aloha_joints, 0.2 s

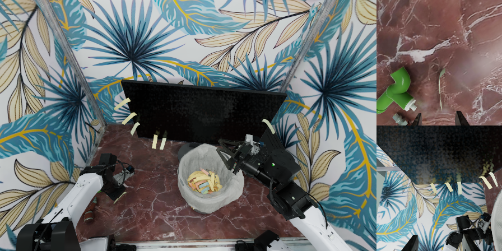R joints 27 48 54 -7 -19 89, 259 -115 399, 69 72 -3, -3 -1 -100, 47. L joints 4 74 47 -54 -1 41, 231 320 80, 14 2 -99, -61 -78 -11, 33. Camera -74 21 847, 69 -4 -72, -2 -100 3
[0.066, 1.287, 0.823, -0.942, -0.009, 0.716, 0.35, 0.471, 0.842, 0.951, -0.131, -0.331, 1.554, 0.50]

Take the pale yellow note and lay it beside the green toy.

[0.064, 1.276, 0.831, -0.996, -0.003, 0.732, 0.35, 0.467, 0.839, 0.950, -0.123, -0.332, 1.556, 0.50]
